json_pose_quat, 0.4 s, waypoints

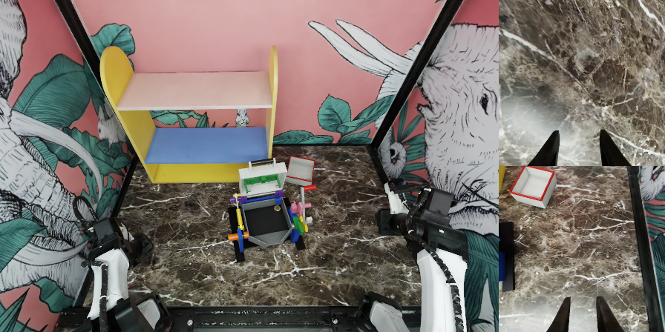R 238 -355 221, 64 -1 -77, 0 -100 1, 23. L 208 385 67, 45 -1 -89, 62 -71 33, 37. Camera -112 36 878, 64 0 -77, -1 -100 0
{"right": {"position": [0.238, -0.355, 0.221], "rotation": [0.004, 0.940, 0.000, 0.341], "gripper": 0.023}, "left": {"position": [0.208, 0.385, 0.067], "rotation": [0.095, 0.900, 0.370, 0.212], "gripper": 0.037}}

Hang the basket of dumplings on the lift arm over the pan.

{"right": {"rotation": [0.004, 0.940, 0.001, 0.342]}, "left": {"position": [0.144, 0.433, 0.075], "rotation": [0.038, 0.810, 0.579, 0.090]}}
